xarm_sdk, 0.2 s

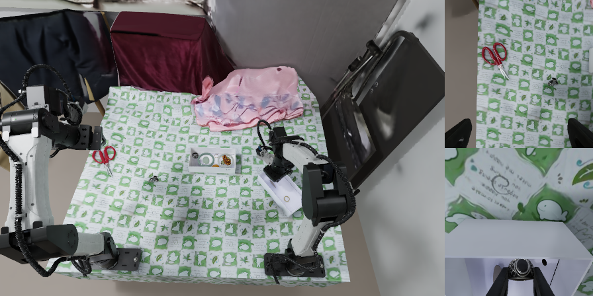R 317 -270 35, 5 -6 -100, 64 -77 7, 25. L 279 355 297, 45 -1 -89, 2 -100 2, 94. Camera -148 -49 932, 55 0 -83, 3 -100 3
right.set_servo_cartesian([317.2, -269.8, 35.1, 175.8, 0.0, 39.7])
right.set_gripper_position(222)
left.set_servo_cartesian([278.6, 354.9, 297.1, 178.6, -26.7, 1.5])
left.set_gripper_position(850)

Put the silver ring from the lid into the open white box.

right.set_servo_cartesian([318.5, -269.1, 47.8, 175.8, -0.6, 39.8])
right.set_gripper_position(102)
